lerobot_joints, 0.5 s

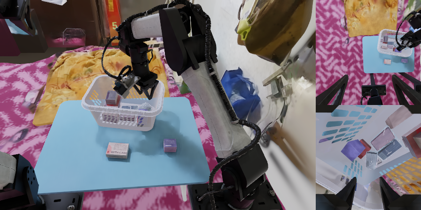R joints 28 143 121 -76 4 -101, 402 -35 111, -9 -13 -99, 77 61 -15, 52. L joints 11 78 97 -85 6 12, 273 266 404, 43 -3 -90, -3 -100 1, 94. Camera -166 -11 576, 73 -10 -67, -9 -99 5
{"right_j1.pos": 27.6, "right_j2.pos": 142.5, "right_j3.pos": 120.6, "right_j4.pos": -75.8, "right_j5.pos": 4.2, "right_j6.pos": -100.9, "right_grip.pos": 55, "left_j1.pos": 11.5, "left_j2.pos": 77.7, "left_j3.pos": 97.3, "left_j4.pos": -84.9, "left_j5.pos": 6.4, "left_j6.pos": 11.8, "left_grip.pos": 100}

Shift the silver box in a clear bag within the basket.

{"right_j1.pos": 27.8, "right_j2.pos": 146.2, "right_j3.pos": 113.9, "right_j4.pos": -65.0, "right_j5.pos": 4.5, "right_j6.pos": -99.6, "right_grip.pos": 54, "left_j1.pos": 11.5, "left_j2.pos": 77.7, "left_j3.pos": 97.3, "left_j4.pos": -84.9, "left_j5.pos": 6.4, "left_j6.pos": 11.8, "left_grip.pos": 99}
